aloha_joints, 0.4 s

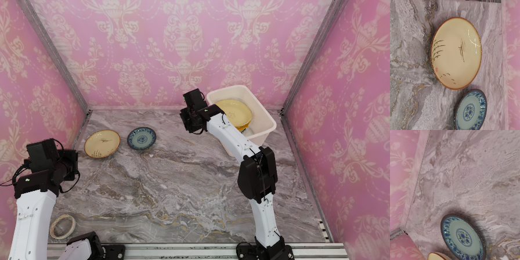R joints 31 122 117 -42 -1 91, 491 -8 199, 57 36 -74, -64 -37 -67, 29. L joints 17 54 54 -43 0 -73, 277 393 229, 70 22 -68, 71 -8 70, 29. Camera -109 -46 883, 62 0 -78, 0 -100 0
[0.304, 0.950, 0.949, -0.747, 0.008, -1.275, 0.32, 0.536, 2.130, 2.043, -0.740, -0.013, 1.585, 0.31]

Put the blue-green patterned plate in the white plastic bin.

[0.304, 0.950, 0.949, -0.747, 0.008, -1.275, 0.32, 0.636, 2.179, 1.972, -0.505, -0.009, 1.602, 0.32]
